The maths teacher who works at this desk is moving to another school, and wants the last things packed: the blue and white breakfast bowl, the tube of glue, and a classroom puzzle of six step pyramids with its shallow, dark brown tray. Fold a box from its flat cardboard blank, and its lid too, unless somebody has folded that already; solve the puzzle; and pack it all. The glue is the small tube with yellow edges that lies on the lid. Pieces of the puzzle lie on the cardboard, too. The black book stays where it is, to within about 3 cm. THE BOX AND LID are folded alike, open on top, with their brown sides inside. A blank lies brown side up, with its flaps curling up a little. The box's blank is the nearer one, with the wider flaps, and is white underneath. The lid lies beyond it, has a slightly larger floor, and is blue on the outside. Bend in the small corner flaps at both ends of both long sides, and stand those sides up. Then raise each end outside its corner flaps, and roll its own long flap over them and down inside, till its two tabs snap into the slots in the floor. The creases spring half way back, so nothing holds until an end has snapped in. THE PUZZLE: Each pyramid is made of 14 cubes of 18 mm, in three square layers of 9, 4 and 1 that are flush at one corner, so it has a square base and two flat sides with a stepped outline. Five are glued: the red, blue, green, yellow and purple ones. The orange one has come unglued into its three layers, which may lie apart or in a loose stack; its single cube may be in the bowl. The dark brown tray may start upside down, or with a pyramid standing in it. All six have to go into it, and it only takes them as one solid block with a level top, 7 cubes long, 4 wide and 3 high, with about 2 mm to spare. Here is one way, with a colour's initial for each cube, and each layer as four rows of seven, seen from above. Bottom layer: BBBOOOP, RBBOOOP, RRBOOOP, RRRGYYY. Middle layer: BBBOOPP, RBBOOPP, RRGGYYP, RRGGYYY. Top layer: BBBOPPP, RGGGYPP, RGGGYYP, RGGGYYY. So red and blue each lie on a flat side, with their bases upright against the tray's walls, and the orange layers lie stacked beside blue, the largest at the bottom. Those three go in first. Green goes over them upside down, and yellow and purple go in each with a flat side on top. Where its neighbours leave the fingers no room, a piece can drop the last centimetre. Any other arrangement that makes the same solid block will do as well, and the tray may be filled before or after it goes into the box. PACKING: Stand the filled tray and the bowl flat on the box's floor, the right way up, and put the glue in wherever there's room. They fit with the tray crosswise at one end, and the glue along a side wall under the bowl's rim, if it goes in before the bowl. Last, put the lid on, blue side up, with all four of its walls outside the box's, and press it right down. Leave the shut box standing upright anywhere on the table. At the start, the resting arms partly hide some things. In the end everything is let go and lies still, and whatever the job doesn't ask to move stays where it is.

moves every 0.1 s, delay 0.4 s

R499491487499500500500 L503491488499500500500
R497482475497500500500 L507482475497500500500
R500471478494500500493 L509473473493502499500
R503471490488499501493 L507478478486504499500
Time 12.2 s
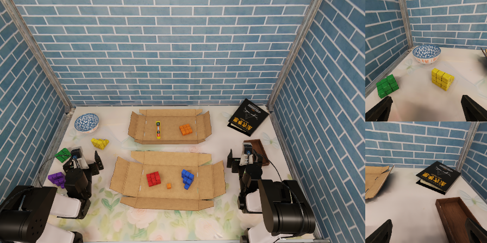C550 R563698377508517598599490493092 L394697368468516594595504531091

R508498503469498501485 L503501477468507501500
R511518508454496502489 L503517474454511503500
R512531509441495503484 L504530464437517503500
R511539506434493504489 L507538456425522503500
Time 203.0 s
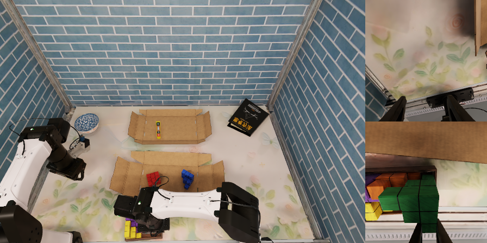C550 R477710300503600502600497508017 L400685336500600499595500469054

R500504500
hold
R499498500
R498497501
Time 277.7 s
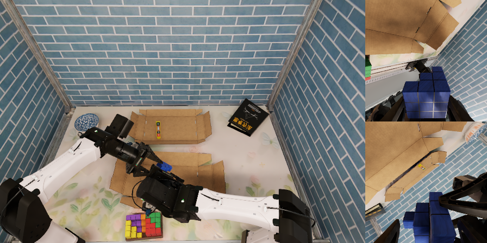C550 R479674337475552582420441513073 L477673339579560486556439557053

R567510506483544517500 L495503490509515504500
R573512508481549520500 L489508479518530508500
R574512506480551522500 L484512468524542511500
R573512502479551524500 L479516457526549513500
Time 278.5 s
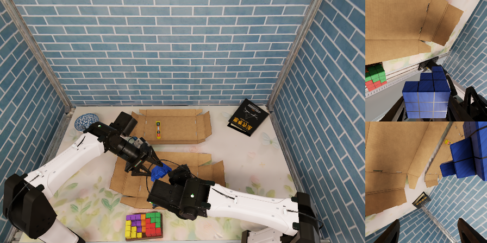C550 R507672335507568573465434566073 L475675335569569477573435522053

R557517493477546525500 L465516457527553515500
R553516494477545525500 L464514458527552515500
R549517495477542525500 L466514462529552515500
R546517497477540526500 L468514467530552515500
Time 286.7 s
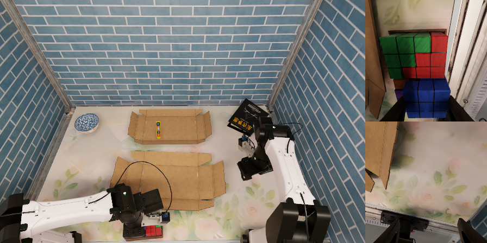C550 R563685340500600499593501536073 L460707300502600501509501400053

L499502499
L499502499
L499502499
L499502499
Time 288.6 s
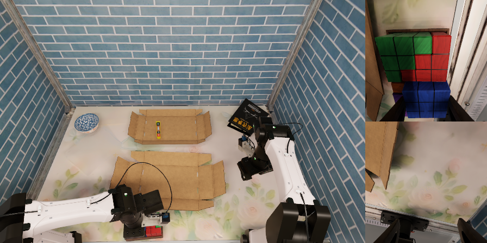C550 R563685340500600499593501536073 L460708300501600501510501401053

hold
hold
hold
hold
hold
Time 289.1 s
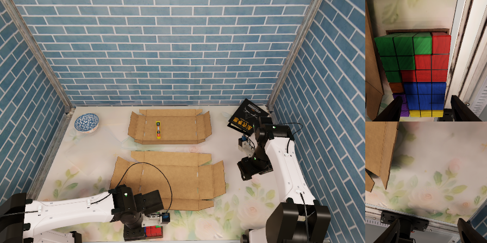C550 R563685340500600499593501536073 L460709300501600501510501401062

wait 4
L501479500501500499500
L502458501503500498500
L502449509503501498500
L498449516502501500500
L495470532501502503500
L495486548501503504500
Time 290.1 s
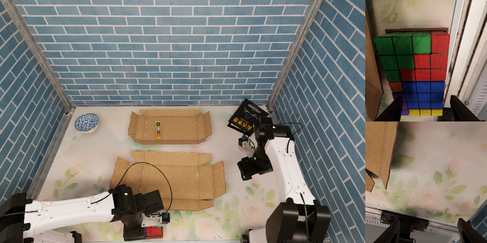C550 R563685340500600499593501536073 L461705300501600501510501401062

L499501563501505504500
L505505572502507502500
L508505577502509500500
L510504579503510499500
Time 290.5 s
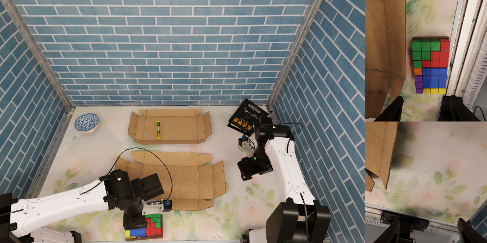C550 R563685340500600499593501536073 L463693307505600503511502401062

L508505576502511500500
L505505573501511501500
L504505572500510502500
L502506572500509502500
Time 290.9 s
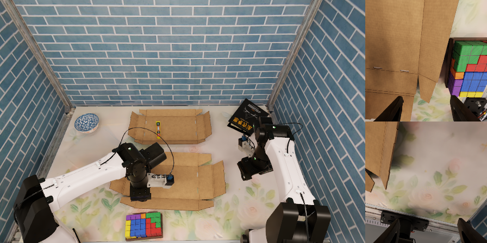C550 R563685340500600499593501536073 L463696333500600501511501401062

L502507570499509503500
L501508568499508503500
L498522547498507504500
L494536526497506504500
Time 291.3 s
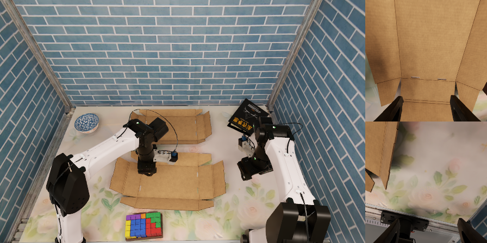C550 R563685340500600499593501536073 L466699360501600502505502400062

L492529503495505505500
L496516501498503503500
L500505501499502501500
L502499499
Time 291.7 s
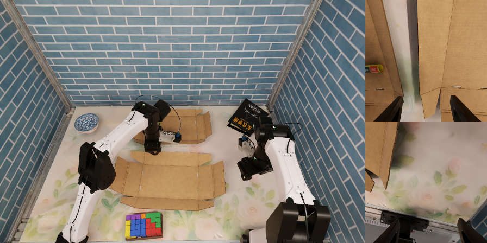C550 R563685340500600499593501536073 L467705380501600503500503400062

L501499499
hold
hold
hold
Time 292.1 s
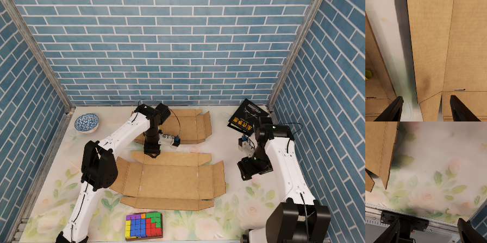C550 R563685340500600499593501536073 L467708379499600500497500400062

L499509501501500500500
L498518505502500499500
L499525504
L501522506503500498500
L503518508505500498500
L503517508505500498500
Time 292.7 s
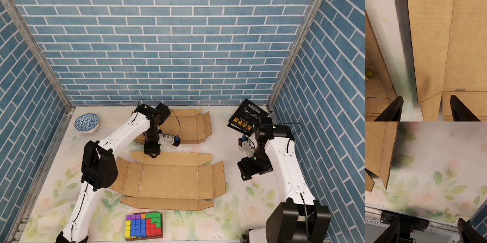C550 R563685340500600499593501536073 L467711379499600499497499400062

L502510507504500498494
L502502507504500498494
L501497506504500498488
L500497504503500499489
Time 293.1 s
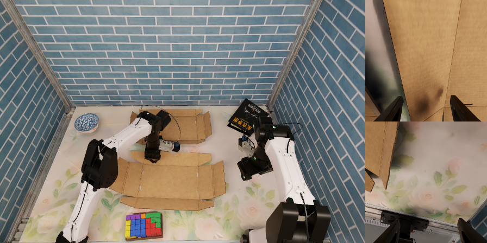C550 R563685340500600499593501536073 L466720378498600498497498400062

L499496502502500499488
L500495502502499499490
L499490500502499499488
L498486498501499500488
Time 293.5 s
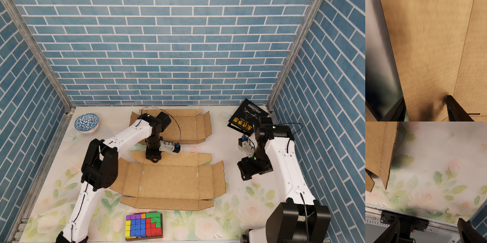C550 R563685340500600499593501536073 L467721379499600500497500400047

L499485495501499500488
L499485494500499501488
L498486491500499501488
L497488488500499501488
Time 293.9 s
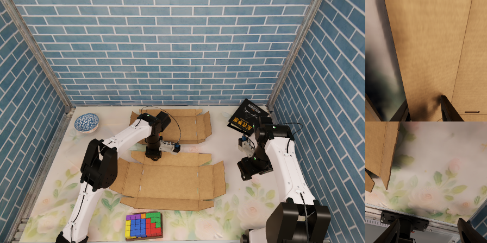C550 R563685340500600499593501536073 L467720379500600501497501400036

L499489487500499501488
L500490485500499501489
L501493487501499501491
L502494487502499500492
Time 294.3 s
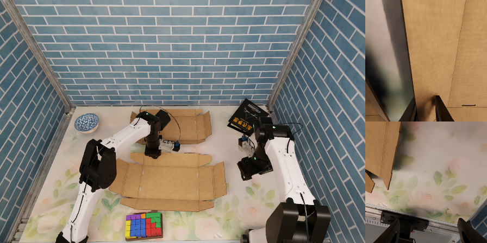C550 R563685340500600499593501536073 L467716378500600500497500400020

L502497487502499500493
L503499487503499500494
L503502493503499500495
L502503499503499500495
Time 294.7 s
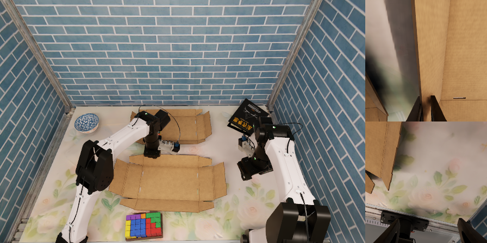C550 R563685340500600499593501536073 L467713375500600500497500400011

L486504510504498499500
L469504516504497499500
R479505514500503500494 L458504517504496499500
R458511528500507500494 L449506520504496501504
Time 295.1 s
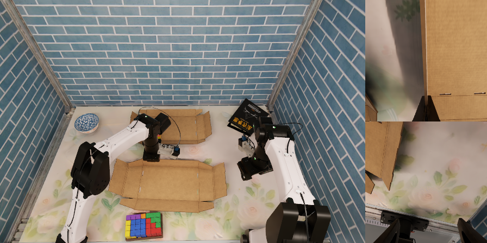C550 R563685340500600499593501536073 L467712369499600498496498400002

R500500500500500500500 L500500500500500500500
R500500500500500500500 L500500500500500500500
R510495493 L510500499
R493499495499496500500 L506501498
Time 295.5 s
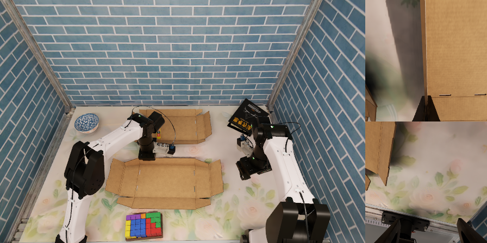C550 R557686343500600498593501538068 L460712372501600500500500400002

R497500496 L504501499
R501500496 L503500499
R500500496 L503500499
R500500497 L503500499
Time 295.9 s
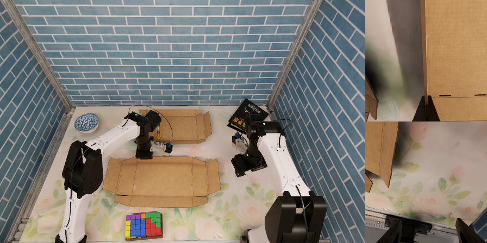C550 R557686344500600499593501537068 L460711372502600500499500400002

R477506512499504500494 L492499504502498501500
R454512526499508500494 L481498509503497501500
R437517539500512500488 L471499510503497501500
R436518545501517500488 L464500510503497502500
R438516547503521500488 L463500509503497503500
R438514547503521500488 L466501508503498503500
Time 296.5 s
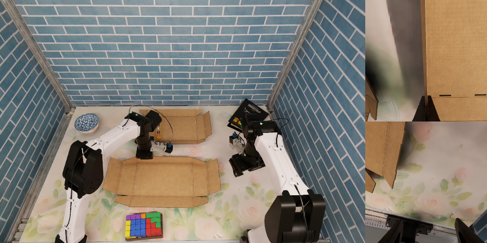C550 R551687346500600497592501538063 L460712372502600500500500400002

R439515543501521500488 L475503506503500503500
R441516539499521499488 L480505504502501504500
R442516537499520498488 L484509502501501504500
R442517536498520498488 L485512500499500505500
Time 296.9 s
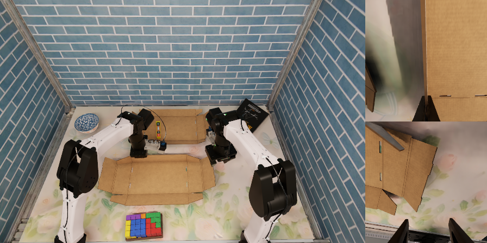C550 R528693360501600496596500528045 L452712374503600501504500400002

R464511520498515498488 L485516499498500505500
R487507505497511497488 L484520497497500506500
R507502492495507497488 L484522496496500506500
R508498494497505498490 L483524495496500506500
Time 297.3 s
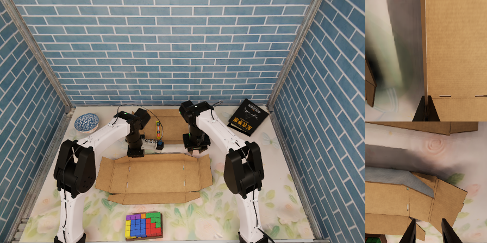C550 R506698375500600499599500513028 L450712374503600501504501400002

R506499498498504499492 L483526494495500507500
R505499499499503499494 L482528493494500507500
R504498499499502499495 L482528493494500507500
R504499500 L483528493494500507500
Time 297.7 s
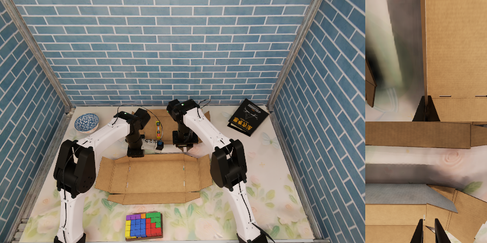C550 R501701376501600497600499507011 L450712374503600501504501400002

R505498504501502500500 L484527491493500507500
R507498508502502501500 L486525489493500506500
R506498507 L486525489493500506500
R505498506 L486525489493500506500
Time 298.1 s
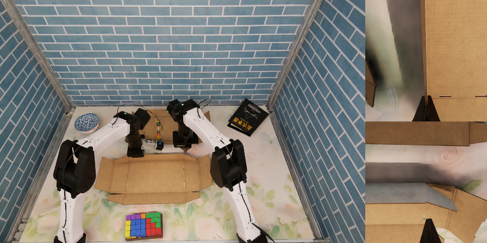C550 R501701376502600496600499506000 L450712374503600501504501400002

R504498505 L486525489493500506500
R503498504 L485525489493500506500
R503498503 L485525489493500506500
R503498503 L486525489493500506500
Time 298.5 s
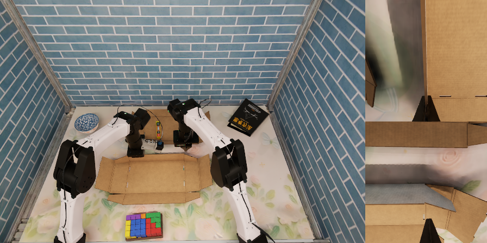C550 R502700377501600497600499505000 L450712374503600501504501400002

R503498503 L486525489493500506500
R503498503 L485525489493500506500
R503498503 L485525489493500506500
R503498503 L486525489493500506500
R502498502 L486525489493500506500
R501498501 L485525489493500506500
L485525489493500506500
L486525489493500506500
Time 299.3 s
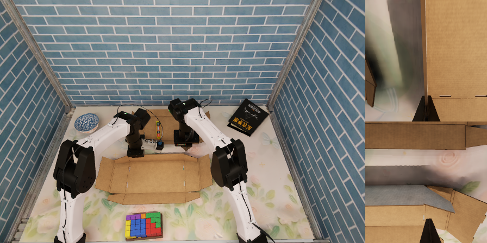C550 R502700377501600497600499505000 L450712374503600501504501400002

L486525489493500506500
L486525489493500506500
L485525489493500506500
L485525489493500506500
L485525489493500506500
L486525489493500506500
L485525489493500506500
L486525489493500506500
L486525489493500506500
R511499506501500500500 L485525489493500506500
R522499512503500500500 L486525489493500506500
R522510511 L486525489493500506500
R516521507 L486525489493500506500
R505532503 L486525489493500506500
R498538503 L485525489493500506500
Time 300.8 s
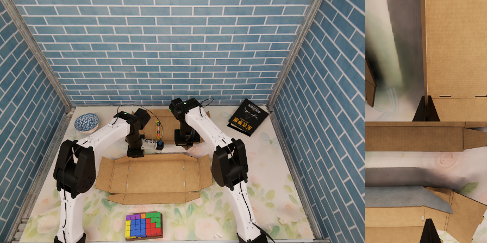C550 R504700379500600498600500504000 L450712374503600501504501400002

R494532496 L485525489493500506500
R492523490503499501500 L486525489493500506500
R491512481503499501500 L486525489493500506500
R490502475504499502500 L485525489493500506500
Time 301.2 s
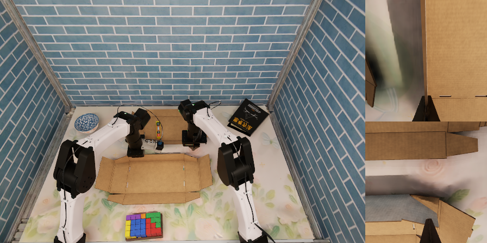C550 R510708380501600497600499502000 L450712374503600501504501400002

R492499471503500501500 L486525489493500506500
R495500469 L486525489493500506500
R496482482 L486525489493500506500
R497463495 L486525489493500506500
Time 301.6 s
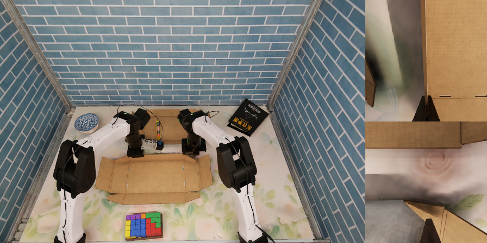C550 R510714374501600498600500505000 L450712374503600501504501400002

R496463490506500501500 L485525489493500506500
R496472475510497501500 L486525489493500506500
R496493447516493501500 L485525489493500506500
R490504438523490502500 L485525489493500506500
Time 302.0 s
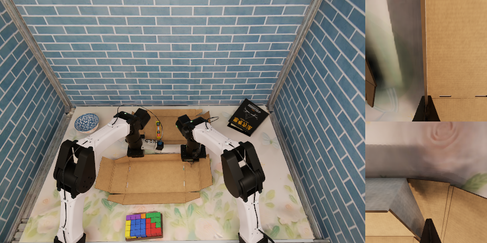C550 R509710368499600500600501506000 L450712374503600501504501400002

R486509439529490505500 L485525489493500506500
R482506448533491508500 L486525489493500506500
R479504455536492510500 L486525489493500506500
R479503455536493511500 L486525489493500506500
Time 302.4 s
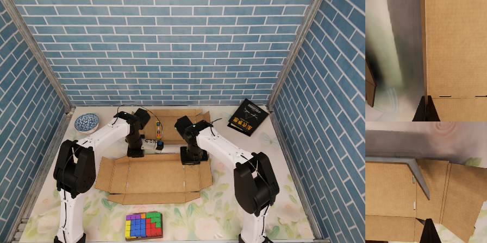C550 R509703352497599512599501515000 L450712374503600501504501400002

R481504459534495511500 L485525489493500506500
R484505463531498511500 L485525489493500506500
R488517482523503508500 L486525489493500506500
R492529497516507506500 L485525489493500506500
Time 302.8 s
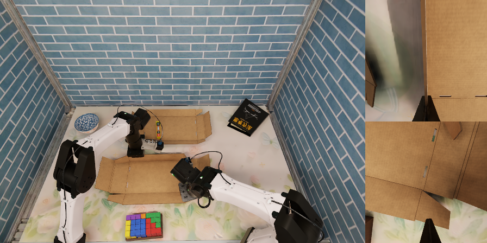C550 R505706328485591539594501535000 L450712374503600501504501400002

R496532514510509504500 L485525489493500506500
R497531519506506503500 L485525489493500506500
R494519523504504505500 L486525489493500506500
R493511527504503505500 L486525489493500506500
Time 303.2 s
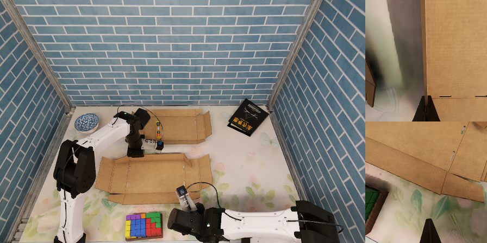C550 R502712316475579555590497544000 L450712374503600501504501400002

R491497527502500504500 L486525489493500506500
R490486527500498503500 L485525489493500506500
R499484521496497500500 L486525489493500506500
R504481518494497500500 L486525489493501506500
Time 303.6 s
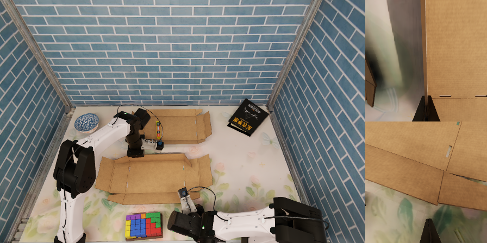C550 R502720322478577560593498538000 L450712374503600501504501400002

R515486511490497498500 L486525489493501506500
R526494504486497494500 L486525489493501506500
R522499507485497492500 L486525489493501506500
R513501511486496492500 L486525489493501506500
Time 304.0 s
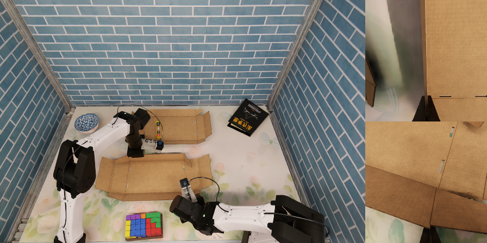C550 R503717329477579557593501537000 L450712374503600501504501400002

R503500518487495493500 L486525489493501506500
R498499522489495494500 L486525489493501506500
R503503495492496495500 L485525489493501506500
R509508466496496496500 L486525489493501506500
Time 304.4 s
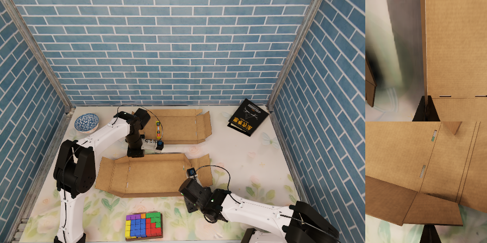C550 R510713334482586547594501535000 L450712374503600501504501400002

R514512447497497497500 L486525489493501506500
R518512444498500497500 L486525489493501506500
R520508465500493500514 L486525489493501506500
R522507480502484503514 L486525489493501506500
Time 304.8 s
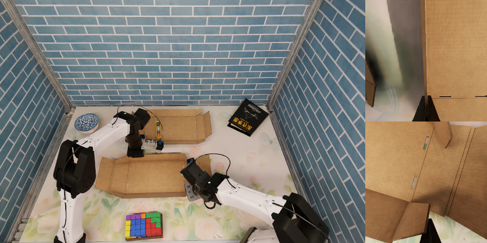C550 R511712336484590540593500538000 L450712374503600501504501400002

R528506497505468506533 L485525489493501506500
R528504505507453507523 L486525489493501506500
R524501509508440508535 L486525489493501506500
R515497506508430509524 L486525489493501506500
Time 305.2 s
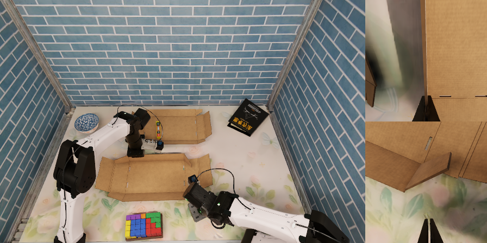C550 R516713322478590538589502546013 L450712374503600501504501400002

R513497503509422511535 L486525489493501506500
R515493505511419515523 L486525489493501506500
R513492513513426519520 L486525489493501506500
R512497517513434520509 L486525489493501506500
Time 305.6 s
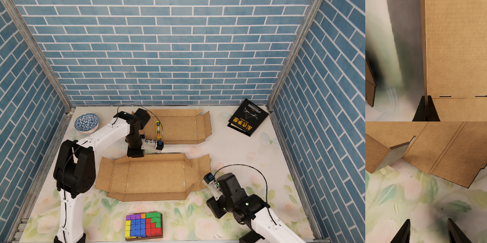C550 R530714328462586534571504570058 L450712374503600501504501400002

R506506523513448518505 L486525489493501506500
R499514526512462516500 L485525489493501506500
R492511515509475512500 L486525489493501506500
R489502503507486509500 L486525489493501506500
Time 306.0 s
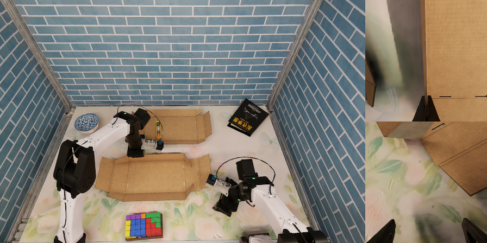C550 R535715331448585510529507595088 L450712374503600501504501400002

R491497496503492506500 L486525489493501506500
R493499492499496504500 L486525489493501506500
R494500492497497504500 L486525489493501506500
R494500492496498504500 L486525489493501506500
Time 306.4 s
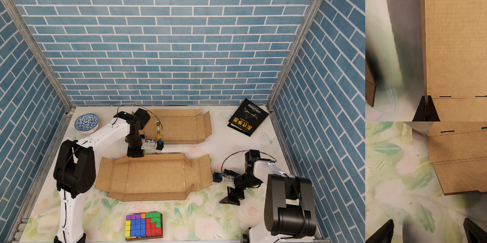C550 R537719339438579500500500600088 L450712374503600501504501400002

R494500492496499504500 L485525489493501506500
R494500492495500504500 L486525489493501506500
R494500492495500504500 L486525489493501506500
R494500492495500504500 L486525489493501506500
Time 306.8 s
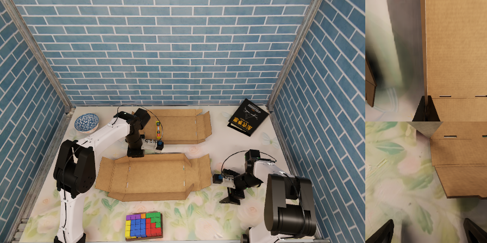C550 R536719339438579501497497600088 L450712374503600501504501400002

R494500492495500504500 L486525489493501506500
R494500492495500504500 L486525489493501506500
R494500492495500504500 L486525489493501506500
R494500492495500503500 L486525489493501506500
R495500493496500503500 L485525489493501506500
R496501494496500502500 L485525489493501506500
R497502495497500501500 L486525489493501506500
R498502495497500501500 L486525489493501506500
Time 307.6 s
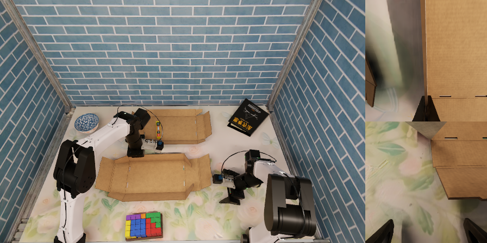C550 R536718338437578500497498600088 L450712374503600501504501400002

R498502496 L486525489493501506500
R498502496 L485525489493501506500
R498502496 L486525489493501506500
R498502496 L486525489493501506500
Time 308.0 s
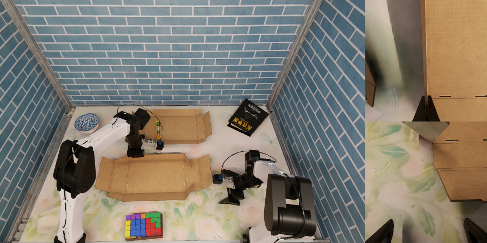C550 R536718337436577499497499600088 L450712374503600501504501400002

R498502496 L486525489493501506500
R498502497 L486525489493501506500
R498502497 L486525489493501506500
R499501498 L486525489493501506500
R499501498 L485525489493501506500
R499501498 L485525489493501506500
R499501498 L486525489493501506500
R491498500500500500500 L486525489493501506500
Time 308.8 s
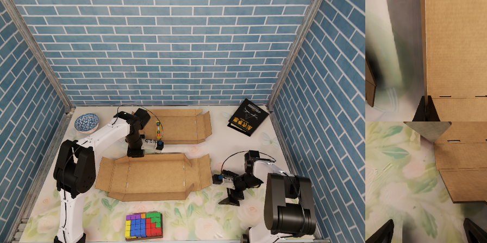C550 R535718337436577498497500600088 L450712374503600501504501400002

R482495501502500500500 L486525489493501506500
R476494501 L485525489493501506500
R475493502503502501500 L486525489493501506500
R477495505503506500500 L486525489493501506500
R478498506504509499500 L485525489493501506500
R477498507506512499500 L486525489493501506500
R477497510507514498500 L486525489493501506500
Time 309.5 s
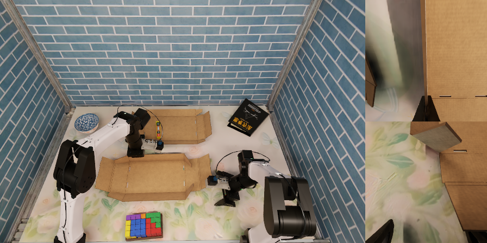C550 R528718335436577495493500600088 L450712374503600501504501400002

R479498513508522498500 L486525489493501506500
R480498515507530498500 L486525489493501506500
R483498517507537499500 L485525489493501506500
R484495522507541500500 L485525489493501506500
